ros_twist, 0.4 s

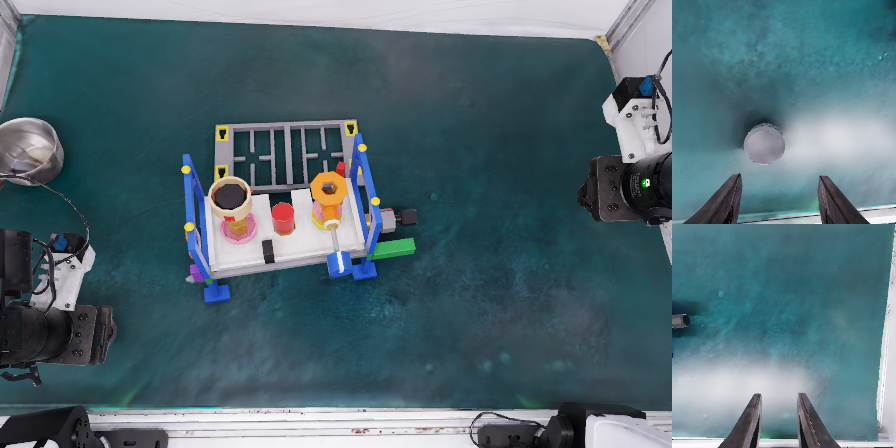R 271 -317 226, 40 0 -91, 0 -100 0, 27. L 152 309 69, 27 -7 -96, -8 -100 5, 52. Camera -14 21 724, 44 -5 -90, -2 -100 5

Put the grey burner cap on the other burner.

right_twist: {linear: {x: 0.000, y: 0.000, z: 0.000}, angular: {x: 0.00, y: 0.00, z: 0.00}}
right_gripper: {position: 0.027}
left_twist: {linear: {x: -0.010, y: 0.007, z: -0.015}, angular: {x: 0.02, y: -0.02, z: 0.05}}
left_gripper: {position: 0.052}
